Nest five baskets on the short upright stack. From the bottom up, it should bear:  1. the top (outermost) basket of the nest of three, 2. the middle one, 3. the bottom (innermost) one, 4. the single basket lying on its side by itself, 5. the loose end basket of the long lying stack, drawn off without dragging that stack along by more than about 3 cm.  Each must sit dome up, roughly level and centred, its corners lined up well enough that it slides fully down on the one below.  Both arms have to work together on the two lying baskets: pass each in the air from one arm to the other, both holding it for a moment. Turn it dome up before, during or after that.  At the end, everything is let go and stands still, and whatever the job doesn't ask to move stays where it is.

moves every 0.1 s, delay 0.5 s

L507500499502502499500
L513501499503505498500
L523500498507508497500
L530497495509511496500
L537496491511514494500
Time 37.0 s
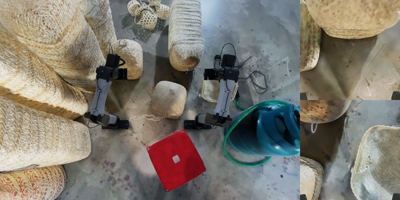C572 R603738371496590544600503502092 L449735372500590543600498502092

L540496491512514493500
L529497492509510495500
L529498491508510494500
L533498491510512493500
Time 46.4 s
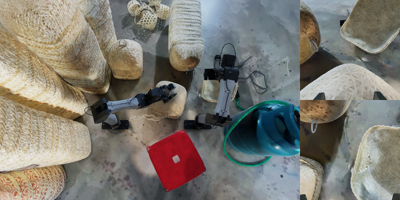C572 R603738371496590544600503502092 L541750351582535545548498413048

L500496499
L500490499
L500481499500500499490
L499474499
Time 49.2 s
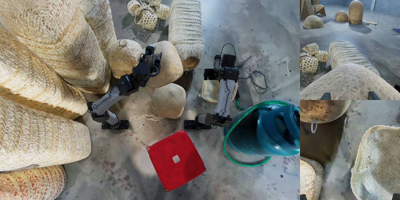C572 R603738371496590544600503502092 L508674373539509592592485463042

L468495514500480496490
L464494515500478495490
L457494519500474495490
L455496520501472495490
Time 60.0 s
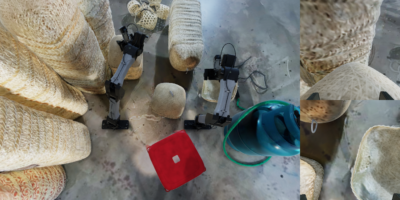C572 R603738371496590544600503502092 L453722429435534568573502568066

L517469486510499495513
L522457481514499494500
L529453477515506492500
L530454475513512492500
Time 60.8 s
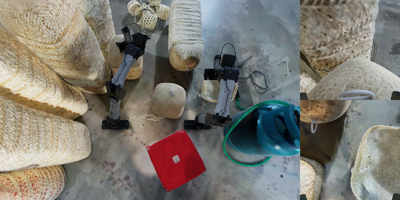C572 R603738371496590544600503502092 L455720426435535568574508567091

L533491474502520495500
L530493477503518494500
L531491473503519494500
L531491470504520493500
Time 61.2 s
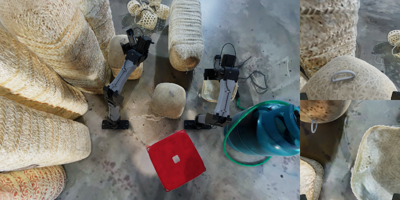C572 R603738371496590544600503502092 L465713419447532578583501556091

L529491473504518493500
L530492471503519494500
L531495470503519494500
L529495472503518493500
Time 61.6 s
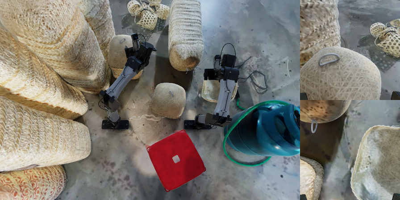C572 R603738371496590544600503502092 L474714411464534587592502538091

L529496471503519493500
L529497469504520492500
L527496471503519493500
L528497469503519493500
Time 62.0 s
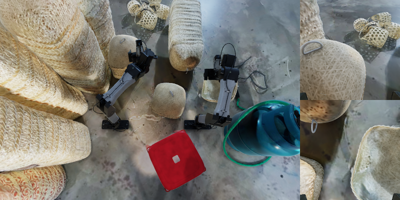C572 R603738371496590544600503502092 L483717404480535592598501521091

L530498468503520493500
L527498469503519493500
L527498468503519493500
L527499466503520493500
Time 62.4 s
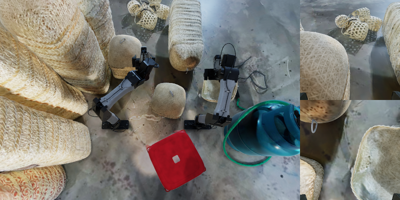C572 R603738371496590544600503502092 L491721396497535594600500503091

L526498468503519493500
L526499467503520493500
L527501465503521493500
L524500467502519493500
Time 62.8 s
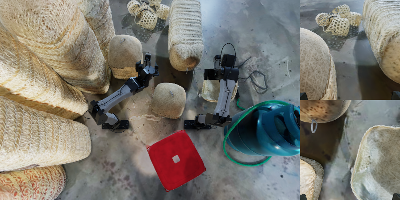C572 R603738371496590544600503502092 L498726388514535593599500485091

L524500465502520493500
L525500463503521492500
L523499465503519492500
L523501463502520493500
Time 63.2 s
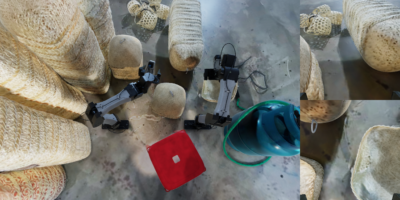C572 R603738371496590544600503502092 L505731380531534589595500468091

L524502462502520493500
L522500464502519493500
L521501462502520493500
L521502461502520493500
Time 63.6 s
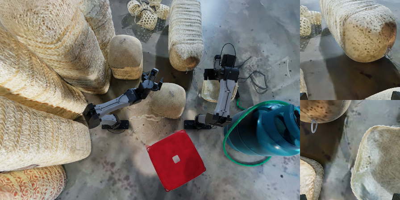C572 R603738371496590544600503502092 L512737371547532582587499451091

L517497467501517493500
L515496470501515493500
L514493472501514492500
L513494472500514493500
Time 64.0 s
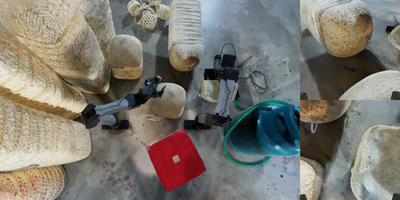C572 R603738371496590544600503502092 L517744362560531574577500437091

L512493475500512493500
L511490478500511493500
L509489480500509493500
L508488482500508493500
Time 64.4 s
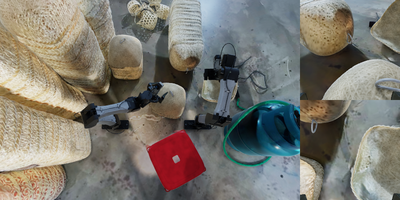C572 R603738371496590544600503502092 L522749354570530564567501426091

L507487484500507492500
L507486485500507492500
L507487485499507493500
L507488484499507493500
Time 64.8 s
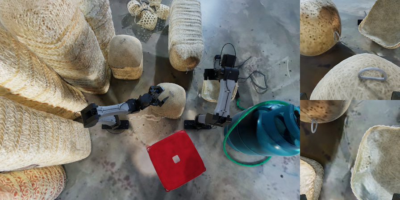C572 R603738371496590544600503502092 L524752349576530558561501420091

L507487486499506493500
L506486488499505493500
L505484490499504493500
L505485491499504493500
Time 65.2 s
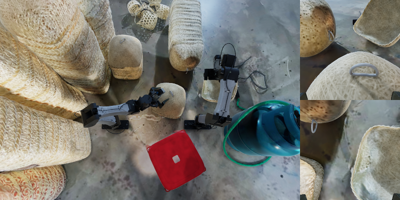C572 R603738371496590544600503502092 L525754346578529555557502418091

L504485492499504493500
L504485492499504493500
L504484492499503493500
L504484493499503493500
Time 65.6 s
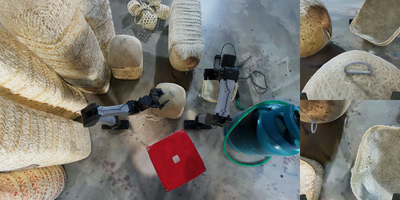C572 R603738371496590544600503502092 L526754345580529553555501416091

L504483493499503493500
L504484493499503493500
L504483493499503493500
L504483493499503493500
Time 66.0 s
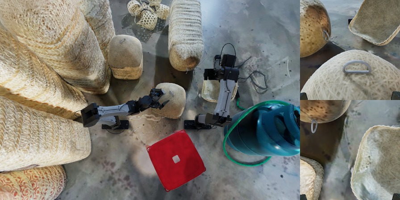C572 R603738371496590544600503502092 L526755345580529552554502416091

L504483493499503493500
L504483493499503493500
L504483493499503493500
L503484493499502493500
L503487495499502495500
L502492497499501497500
L502494499
L501494499
L501494499
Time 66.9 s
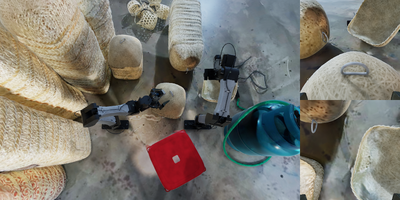C572 R603738371496590544600503502092 L526753344582527551553501415091

L501494500
L501494500
L501494499
L501494500
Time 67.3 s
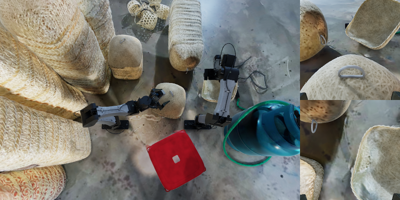C572 R603738371496590544600503502092 L527752343583526550552500414091

L501494500
L509498504499501498500
L517503509498502498500
L523508512498503499500
L524508514
L518498512500501497500
L516495511500501497500
L515495511
L515496511
L514496511
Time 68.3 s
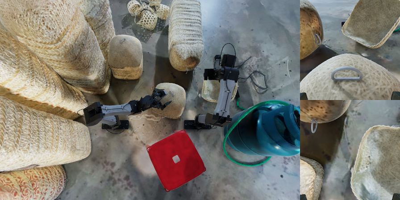C572 R603738371496590544600503502092 L531756344584527547549499413091

L512495511
L512495511
L510494510
L509494510
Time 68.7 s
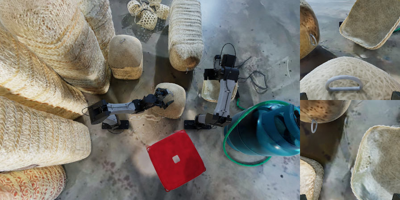C572 R603738371496590544600503502092 L535758346585527545547498412091

L509493510
L508493510
L507493509
L505492508
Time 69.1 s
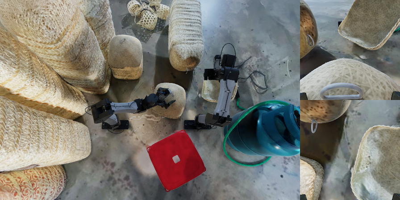C572 R603738371496590544600503502092 L538760347585527545547498412091

L505491508
L505491508
L505491508
L505491508
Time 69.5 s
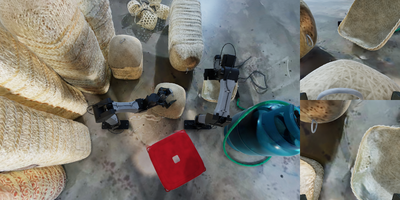C572 R603738371496590544600503502092 L539760347585527545547498412091

L505492508
L503494506
L503496505
L503496505
L503495505
L503495505
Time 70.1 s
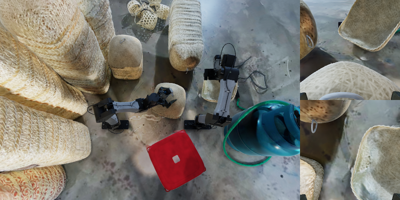C572 R603738371496590544600503502092 L540760348585526545547498412091

L503495505
L502496505
L502496505
L502496504
L502496504
L502496504
L502496504
L502496504
L502496504
L502497503
L501499502
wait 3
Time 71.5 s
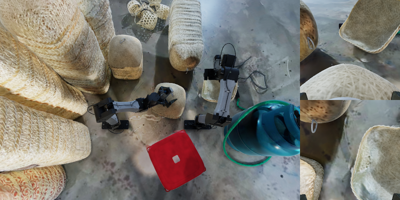C572 R603738371496590544600503502092 L540759349585526545548497412091

hold
L500502500500501500487
L500504500500501500486
L500505499500501500460
L499506499500500501460
L499507498499500502460
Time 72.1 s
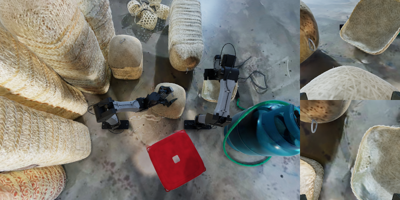C572 R603738371496590544600503502092 L541758350585525546548497412091

L498507498499500502460
L499507497499500502460
L499507497499500502460
L499507498499500502460
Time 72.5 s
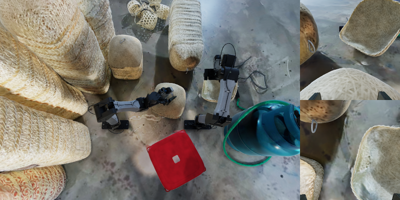C572 R603738371496590544600503502092 L541758350586524546548497412053

L499502498
L499496498
L499487498
L498477497
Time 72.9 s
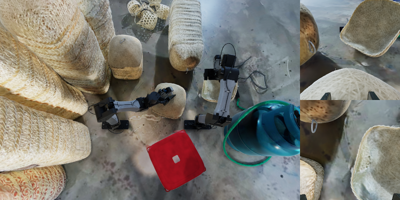C572 R603738371496590544600503502092 L541757350586523546548497412041

L496463497
L496451497502499496490
L495437497503498493490
L493432497503497492490
L489426499502494491490
L485423502502491490490
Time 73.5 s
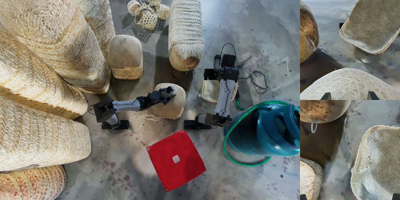C572 R603738371496590544600503502092 L542756350584529545548498412041

L479420508503486489490
L475421512503483489490
L469425518503479489490
L465429522503476488490
